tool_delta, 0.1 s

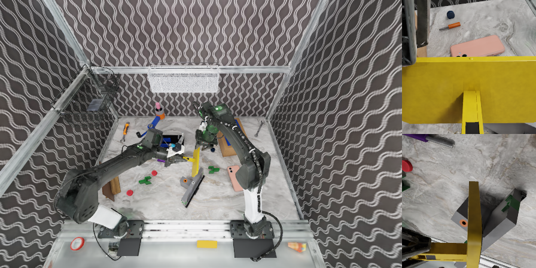R -2 652 421, -39 92 -10, 92 39 2, 33. L -74 687 382, 90 43 -1, -5 9 -99, 14. Camera 883, 0 79 62, 100 -1 0

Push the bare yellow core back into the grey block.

R503503520497494503499 L500500500500500500486
